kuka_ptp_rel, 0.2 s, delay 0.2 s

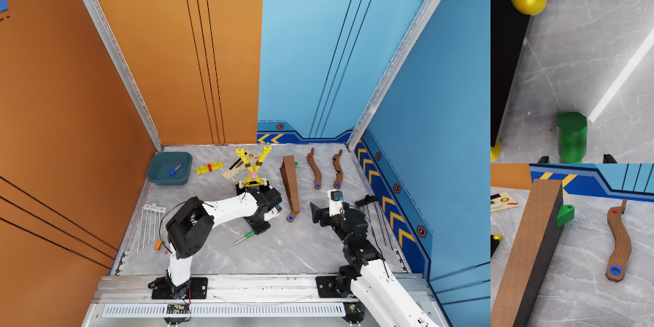R joints 10 32 13 0 0 0, 274 -257 142, 92 16 -34, 18 -98 1, 94. L joints -54 109 78 -56 1 6, 213 11 41, 2 -4 -100, -87 -50 0, 34. Camera -129 51 876, 64 1 -76, 0 -100 -1

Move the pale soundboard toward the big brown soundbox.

R: GRIP(94.1)
L: PTP_REL {A1 0.06, A2 0.06, A3 -0.06, A4 0.12, A5 0.06, A6 0.06}
L: GRIP(34.3)
